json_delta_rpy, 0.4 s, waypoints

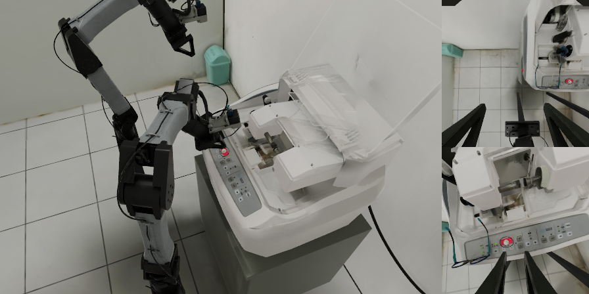R 267 4 966, 63 -5 -77, -22 -97 -13, 29. L 268 320 1103, 47 -1 -88, -1 -100 0, 92. Camera 39 -591 1704, 23 60 -77, 93 -35 0

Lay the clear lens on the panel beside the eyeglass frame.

{"right": {"position": {"x": -3.8, "y": -1.5, "z": 4.3}, "rotation": {"roll": 0.5, "pitch": 0.6, "yaw": 0.5}}, "left": {"position": {"x": 0.1, "y": 0.0, "z": 0.1}}}
